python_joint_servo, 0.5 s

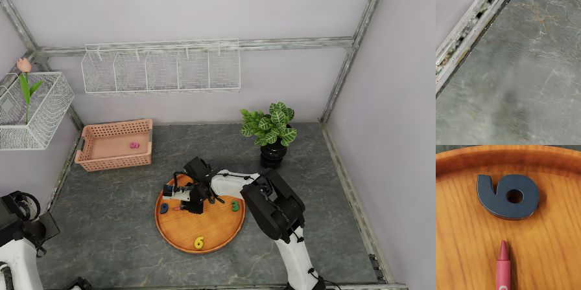R joints 41 121 79 -22 -26 -42, 308 64 22, -1 59 -81, 100 -1 -2, 7. L joints 40 50 42 -49 4 5, 187 447 151, 46 31 -83, 56 -83 0, 44. Camera -121 -68 876, 64 0 -76, -2 -100 -2
right.servo_j([0.721, 2.115, 1.375, -0.392, -0.462, -0.740])
right.gripper.move(0.007)
left.servo_j([0.702, 0.870, 0.735, -0.849, 0.068, 0.086])
left.gripper.move(0.044)

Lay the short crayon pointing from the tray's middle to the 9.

right.servo_j([0.721, 2.106, 1.382, -0.406, -0.464, -0.739])
right.gripper.move(0.031)
left.gripper.move(0.043)
